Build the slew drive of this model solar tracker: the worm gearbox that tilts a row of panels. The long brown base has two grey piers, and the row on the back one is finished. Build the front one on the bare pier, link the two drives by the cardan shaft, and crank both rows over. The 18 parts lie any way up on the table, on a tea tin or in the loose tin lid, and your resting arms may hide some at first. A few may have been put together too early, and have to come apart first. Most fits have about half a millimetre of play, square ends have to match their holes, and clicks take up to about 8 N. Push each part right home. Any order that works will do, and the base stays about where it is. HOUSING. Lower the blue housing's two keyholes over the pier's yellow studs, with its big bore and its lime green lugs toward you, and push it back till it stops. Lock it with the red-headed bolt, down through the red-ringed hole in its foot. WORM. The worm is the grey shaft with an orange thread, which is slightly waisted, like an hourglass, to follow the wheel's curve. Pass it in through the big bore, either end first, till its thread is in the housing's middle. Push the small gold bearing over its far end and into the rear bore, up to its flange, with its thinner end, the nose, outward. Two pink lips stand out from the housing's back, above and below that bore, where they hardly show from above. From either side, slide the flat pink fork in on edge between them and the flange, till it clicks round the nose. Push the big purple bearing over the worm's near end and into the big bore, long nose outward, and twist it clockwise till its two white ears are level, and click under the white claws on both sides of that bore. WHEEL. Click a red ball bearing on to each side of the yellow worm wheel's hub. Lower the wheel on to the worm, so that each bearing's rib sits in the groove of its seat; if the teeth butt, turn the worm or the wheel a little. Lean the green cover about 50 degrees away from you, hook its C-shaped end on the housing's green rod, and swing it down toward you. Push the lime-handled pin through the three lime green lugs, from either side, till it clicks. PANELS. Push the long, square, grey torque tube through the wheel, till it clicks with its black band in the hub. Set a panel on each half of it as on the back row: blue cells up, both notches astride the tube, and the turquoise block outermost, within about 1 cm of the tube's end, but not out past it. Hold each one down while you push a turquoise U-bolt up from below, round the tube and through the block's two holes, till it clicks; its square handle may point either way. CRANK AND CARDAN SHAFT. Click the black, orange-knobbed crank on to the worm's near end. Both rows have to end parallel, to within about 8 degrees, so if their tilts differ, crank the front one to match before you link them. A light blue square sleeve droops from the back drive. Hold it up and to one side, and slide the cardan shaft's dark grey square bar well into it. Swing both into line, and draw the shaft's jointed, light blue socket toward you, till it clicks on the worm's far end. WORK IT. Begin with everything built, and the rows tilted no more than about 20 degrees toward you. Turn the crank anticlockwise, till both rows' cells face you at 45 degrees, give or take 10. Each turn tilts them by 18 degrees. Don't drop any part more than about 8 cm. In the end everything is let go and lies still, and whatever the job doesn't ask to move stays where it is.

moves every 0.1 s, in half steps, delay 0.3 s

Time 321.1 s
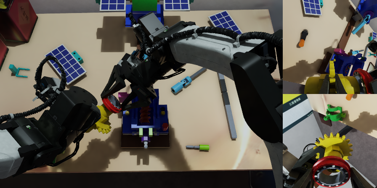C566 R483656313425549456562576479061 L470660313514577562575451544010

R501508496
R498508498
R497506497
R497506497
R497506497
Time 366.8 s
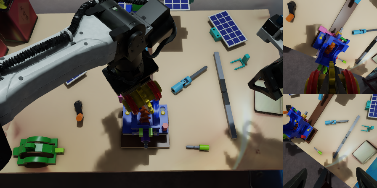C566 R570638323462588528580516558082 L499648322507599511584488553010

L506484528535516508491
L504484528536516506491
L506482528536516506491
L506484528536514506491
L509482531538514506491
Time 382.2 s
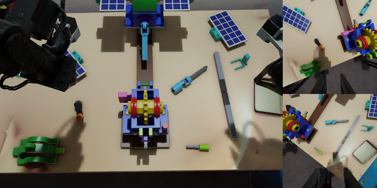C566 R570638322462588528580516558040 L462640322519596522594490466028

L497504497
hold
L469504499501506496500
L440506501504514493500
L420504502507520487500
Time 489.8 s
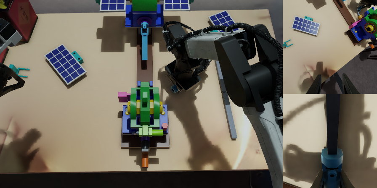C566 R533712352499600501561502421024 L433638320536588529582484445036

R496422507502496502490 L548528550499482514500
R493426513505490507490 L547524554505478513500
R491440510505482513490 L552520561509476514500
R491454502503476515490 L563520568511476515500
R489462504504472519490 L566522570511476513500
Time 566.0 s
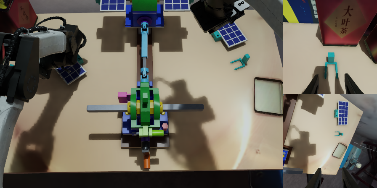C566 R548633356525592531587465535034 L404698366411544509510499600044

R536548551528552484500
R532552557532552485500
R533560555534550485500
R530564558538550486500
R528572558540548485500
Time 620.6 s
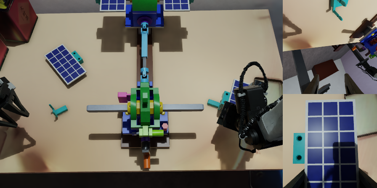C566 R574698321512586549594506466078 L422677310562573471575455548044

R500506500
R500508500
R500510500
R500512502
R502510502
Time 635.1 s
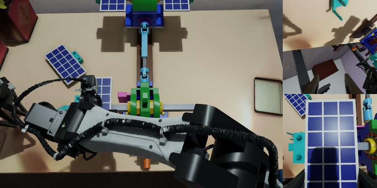C566 R473668308500586551600499502078 L422678310562573471575455548044

R511512498
R511514498
R511514498
R511514498
R509510498
R509508498
R508508500
R508510500
R508510500
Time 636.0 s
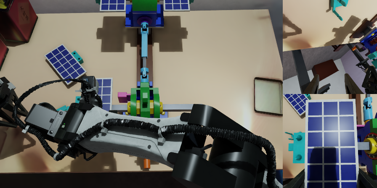C566 R473669307501586551600498502078 L422678310562573471575455548044

R504508499
R502504500
R500504502
R500506502
R498508502
R498512500
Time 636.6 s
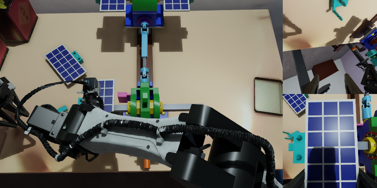C566 R474670307503586551600496502078 L422678310562573471575455548044

R498514500
R498510502
R496508499
R496506499
R496504499
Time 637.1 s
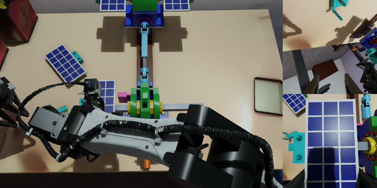C566 R475672307503586551600495501078 L422678310562573471575455548044

R496504499
R494504499
R496504499
R496502499
R497502497
hold
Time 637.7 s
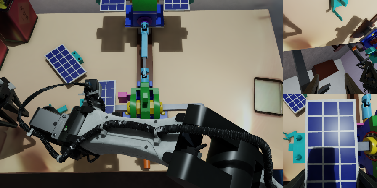C566 R475672307503586551600495501078 L422678310562573471575455548044

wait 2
R502502498
R507504497
R509502496
R511500496
R509496496
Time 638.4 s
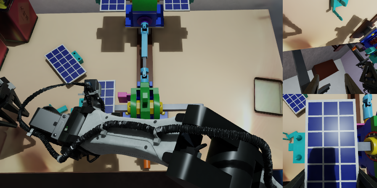C566 R475673308503586552600496501078 L422678310562573471575455548044

R511496496
R511494496
R513494497
R513494497
R513494497
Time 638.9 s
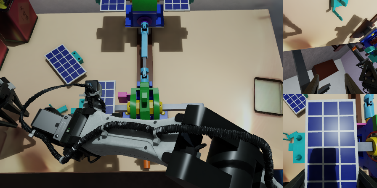C566 R474674308502585552600497501078 L422678310562573471575455548044

R513494497
R513494495
R513494497
R515496497
R513496497
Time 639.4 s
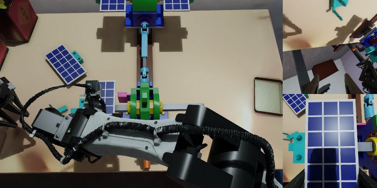C566 R475673308501585552600498502078 L422678310562573471575455548044

R511496498
R511496498
R511496498
R513496499
R511496496
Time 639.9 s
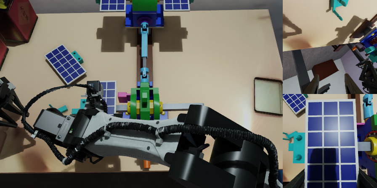C566 R475673308501585552600498502078 L422678310562573471575455548044

R513496497
R513496499
R509498498
R504498499
hold
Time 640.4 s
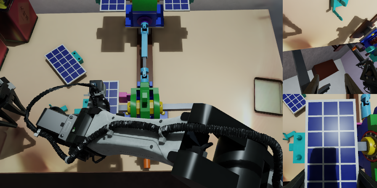C566 R477673308502586552600497501078 L422678310562573471575455548044

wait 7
R502498498
R504498499
R507498497
R506498499
R504498499
hold
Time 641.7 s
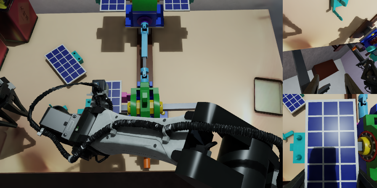C566 R479673308502586551600496502078 L422678310562573471575455548044

hold
R496498499
R496498499
R496498499
R496498499
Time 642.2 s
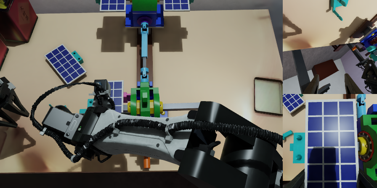C566 R480673308503586551600496502078 L422678310562573471575455548044

R496498499
R496498499
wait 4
R498502498502498500518 L500500500500500500540
R498504498502498500518 L500500500500500500540
R500504498502498500516 L504508511502500509531
R495498503 L507514522502500517512
R490494506 L510524539506498528506
R490494508 L515530553510498535500
R490492508 L517532571515494542500
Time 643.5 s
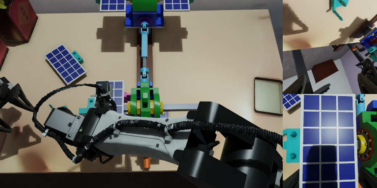C566 R482674307504587550600494502094 L422678310562573471575456549091

R490492508 L515530586520490550500
R490494508 L517524598525484551500
R490494508 L518518613533482553500
R492494506 L505506597532484540500
R495494505 L507496606534482539500
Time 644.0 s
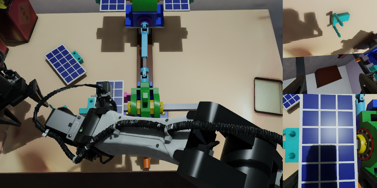C566 R482674307504587550600494502094 L428684317546584471583471548093

R497494505 L510492617538480539500
R497494503 L508488610537482535500
R499496504 L521488614539482536500
R499496504 L521490615541480538500
R499496504 L515488606538482531500
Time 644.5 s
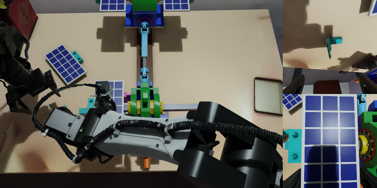C566 R481674307503586550600496502094 L433689328527595482585486551093

R500496502 L520494611540482534500
L519502613536480539500
L513506597532482532500
L521516597534482532500
L522520595535480535500
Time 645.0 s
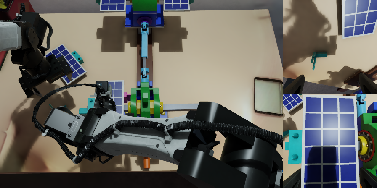C566 R481674307503586551600495502094 L438688341510599497583493555093

L520536603538480533500
L520548601538482529500
L509534578531486519500
L496514561526488512500
R498494498 L494494552523492507500
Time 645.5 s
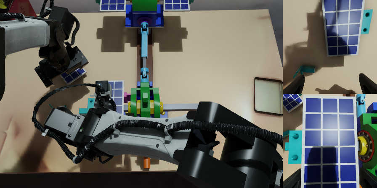C566 R481674307503586551600495502094 L444694353492599509580501560093

R499488494 L497488551523494507500
R498484491 L500488547521496505500
R496482489 L500488545520496504500
R499482487 L501490539518496504500
R502482484 L504494530512498503500
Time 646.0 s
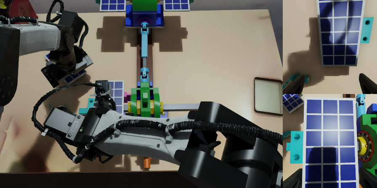C566 R481673307502586551600496502094 L444698356486598512577503563093

R504480484 L503500515506500501500
R504478482 L503504503
R506476483 L503506497
R508476481497504495500 L503506495
R512472482495504493500 L501504494
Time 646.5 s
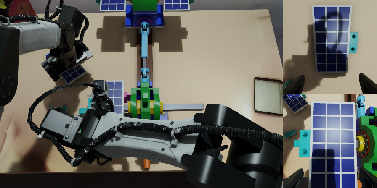C566 R480670306501585552600497504094 L444696362484597520576499565093

R518468484492504492500 L501502496
R528468486489502487500
R534472487485502486500
R533480489483500486500
R528492486484500488500
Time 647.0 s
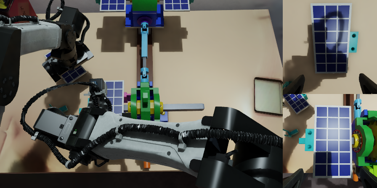C566 R480664304502586551600496504094 L444697362484597520576499565093

R527498488482500490500
R527498492482500490500
R526496494480500489500
R526492494481500492500
R527492492479500491500
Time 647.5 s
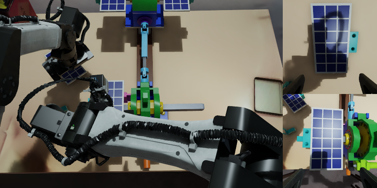C566 R482659303506587549599491505094 L444697362484597520576499565093

R525498489481500492500
R519500488483500492500
R515504489487500495500
R513506489487502495500
R510506490488502497500
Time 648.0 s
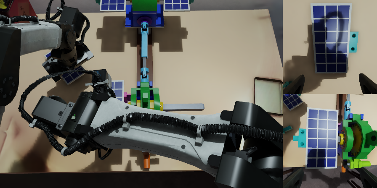C566 R485657304508589545599488505094 L444697362484597520576499565093

R510506490488502497500
R510506492490502498500
R507504495492502498500
R503502497
hold
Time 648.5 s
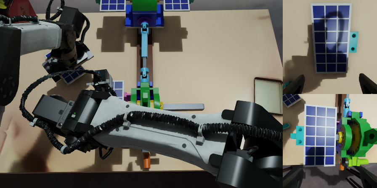C566 R486657303510590542599487506094 L444697362484597520576499565093

hold
R502504500
R500504500
R500504500
R500504500
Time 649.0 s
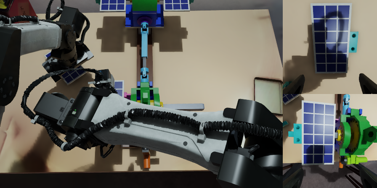C566 R487657302510591540599487506094 L444697362484597520576499565093

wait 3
R516490502493498494500
R531478501486498489500
R551464501475496484500
R566456500467494482500
R583458494457492482500
R595460489451492483500
R569468483462492487500
R568474481459490493500
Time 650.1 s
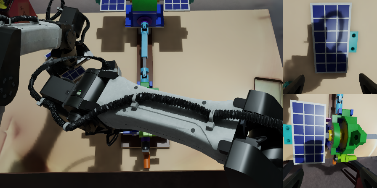C566 R493654304516594530598481507094 L444697362484597520576499565093

R573482478454490496500
R583490478446490502500
R595496480442494503500
R595508470441492509500
R586514462439490515500
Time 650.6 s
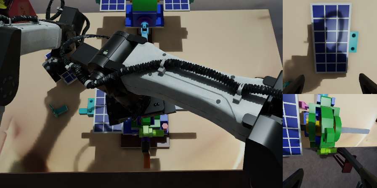C566 R507650305521598507597478514094 L444697362484597520576499565093

R581516461441490524500
R576512464444494530500
R572510465449496536500
R565508466452496540500
R561508467459498546500
